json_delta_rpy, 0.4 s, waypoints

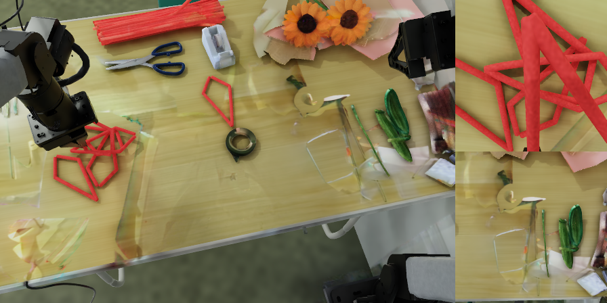R 280 -358 308, 47 -2 -88, -1 -100 1, 92. L 379 168 81, -1 -9 -100, 24 -97 8, 2. Camera -4 1 703, 44 -13 -89, -23 -97 3

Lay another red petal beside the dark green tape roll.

{"right": {"position": {"x": 0.1, "y": 0.0, "z": 0.3}, "rotation": {"roll": 0.0, "pitch": -0.1, "yaw": 0.0}}, "left": {"position": {"x": -68.9, "y": -144.0, "z": 29.8}, "rotation": {"roll": -3.1, "pitch": -4.6, "yaw": -9.3}}}
